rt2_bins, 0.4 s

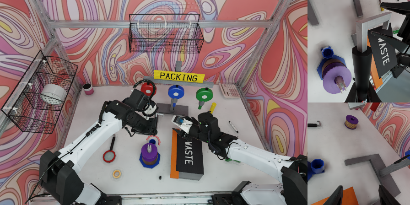R 310 -55 175, 62 64 -45, 78 -49 39, 51. L 247 57 217, 8 -55 -83, -37 -79 49, 13. Camera -114 67 872, 63 -1 -78, -2 -100 0

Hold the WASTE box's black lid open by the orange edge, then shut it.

0 88 120 133 57 113 160 119 108 108 112 134 153 123 255
